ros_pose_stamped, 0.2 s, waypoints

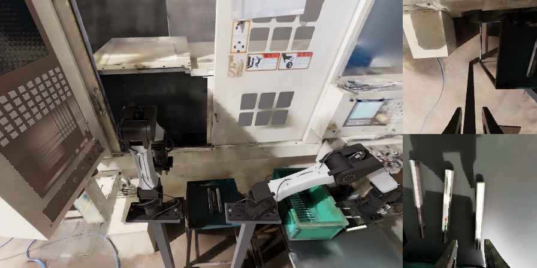R 28 -680 66, 1 -6 -100, -98 -20 0, 33. L 233 199 127, 4 1 -100, 6 -100 0, 26. Camera -410 1 890, 78 1 -62, 1 -100 0
right_pose: {position: {x: 0.0279, y: -0.6804, z: 0.0658}, orientation: {x: 0.773, y: -0.633, z: 0.023, w: 0.021}}
right_gripper: {position: 0.0330}
left_pose: {position: {x: 0.2326, y: 0.1993, z: 0.1269}, orientation: {x: -0.999, y: -0.031, z: -0.022, w: 0.003}}
left_gripper: {position: 0.0260}

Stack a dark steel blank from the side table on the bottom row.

right_pose: {position: {x: 0.0278, y: -0.6803, z: 0.0659}, orientation: {x: 0.775, y: -0.631, z: 0.022, w: 0.020}}
right_gripper: {position: 0.0329}
left_pose: {position: {x: 0.2324, y: 0.1993, z: 0.1268}, orientation: {x: -0.999, y: -0.031, z: -0.021, w: 0.003}}
left_gripper: {position: 0.0261}
